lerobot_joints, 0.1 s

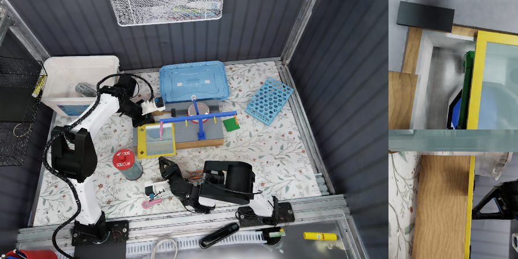R joints 74 120 33 76 43 -83, 228 63 67, 86 49 -16, 14 7 99, 32. L joints -17 121 98 -56 28 61, 406 98 86, 3 -49 -87, -99 -14 4, 0. Camera -91 -49 923, 46 -3 -89, -10 -99 -2
{"right_j1.pos": 74.0, "right_j2.pos": 119.9, "right_j3.pos": 32.5, "right_j4.pos": 76.3, "right_j5.pos": 42.5, "right_j6.pos": -82.6, "right_grip.pos": 34, "left_j1.pos": -17.1, "left_j2.pos": 120.6, "left_j3.pos": 97.7, "left_j4.pos": -55.9, "left_j5.pos": 27.5, "left_j6.pos": 61.2, "left_grip.pos": 0}

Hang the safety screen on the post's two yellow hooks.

{"right_j1.pos": 74.3, "right_j2.pos": 120.7, "right_j3.pos": 32.8, "right_j4.pos": 80.7, "right_j5.pos": 43.2, "right_j6.pos": -82.4, "right_grip.pos": 34, "left_j1.pos": -16.5, "left_j2.pos": 120.1, "left_j3.pos": 103.8, "left_j4.pos": -62.5, "left_j5.pos": 27.7, "left_j6.pos": 61.9, "left_grip.pos": 0}
